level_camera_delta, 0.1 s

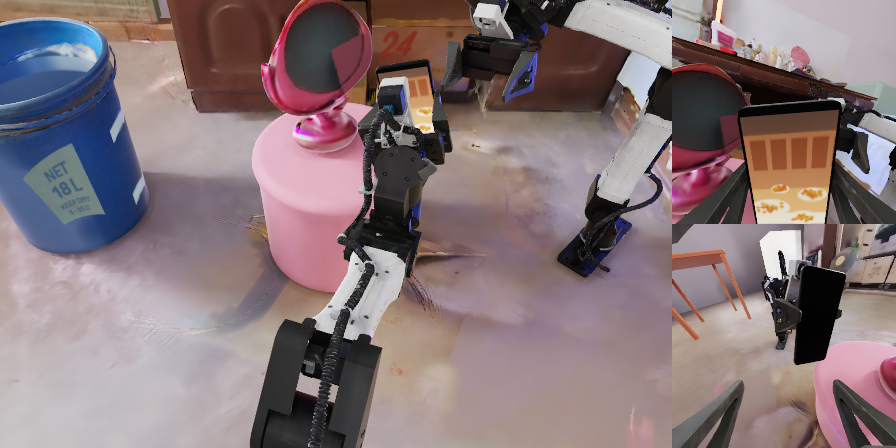R 215 464 721, -51 17 -84, -83 15 54, 93. L 105 443 656, 14 -32 94, 95 -24 -22, 74. Camera 865, 0 73 68, 100 0 0

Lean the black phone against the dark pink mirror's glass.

R506500495493496495501 L473509523479475507459
